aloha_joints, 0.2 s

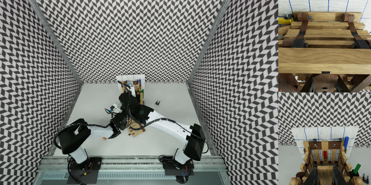R joints 58 91 83 -11 52 16, 351 -4 349, 98 6 -21, 6 -100 0, 22. L joints -53 99 41 62 -42 -88, 357 23 208, 98 -19 1, -1 2 100, 28. Camera -113 -59 887, 63 1 -77, 0 -100 -1
[-0.920, 1.733, 0.708, 1.084, -0.735, -1.542, 0.31, 1.004, 1.584, 1.449, -0.195, 0.911, 0.273, 0.24]

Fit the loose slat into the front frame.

[-0.920, 1.733, 0.708, 1.083, -0.735, -1.542, 0.28, 0.994, 1.596, 1.437, -0.197, 0.907, 0.287, 0.21]
